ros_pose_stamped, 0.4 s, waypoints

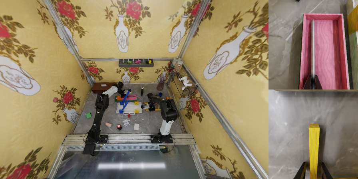R 298 -241 15, 0 0 -100, 100 0 0, 27. L 473 39 41, 2 -59 -81, -100 -4 0, 6. Camera -134 -53 893, 65 0 -76, 0 -100 -1
right_pose: {position: {x: 0.2983, y: -0.2415, z: 0.0147}, orientation: {x: 0.707, y: 0.708, z: 0.000, w: 0.002}}
right_gripper: {position: 0.0266}
left_pose: {position: {x: 0.4727, y: 0.0388, z: 0.0406}, orientation: {x: 0.687, y: -0.657, z: 0.223, w: 0.215}}
left_gripper: {position: 0.0062}

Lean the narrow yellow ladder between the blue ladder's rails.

right_pose: {position: {x: 0.2984, y: -0.2412, z: 0.0148}, orientation: {x: 0.706, y: 0.708, z: 0.000, w: 0.003}}
right_gripper: {position: 0.0260}
left_pose: {position: {x: 0.4718, y: 0.0390, z: 0.0613}, orientation: {x: 0.682, y: -0.660, z: 0.239, w: 0.205}}
left_gripper: {position: 0.0000}
